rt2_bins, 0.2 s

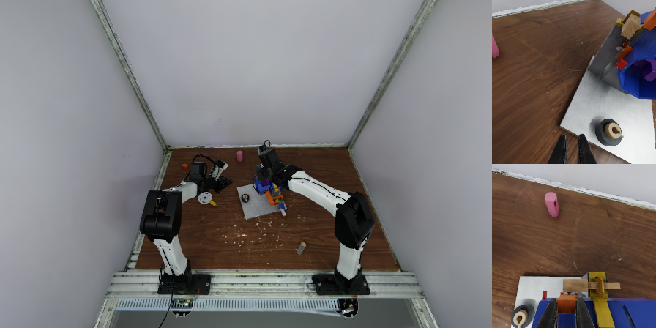R 440 -14 187, 71 19 -68, 26 -97 0, 17. L 430 148 101, 41 -77 -48, -76 -58 28, 12. Camera -130 49 910, 64 2 -77, 0 -100 -2

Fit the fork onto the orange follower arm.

0 128 128 125 128 129 129 249 128 128 128 128 128 128 224
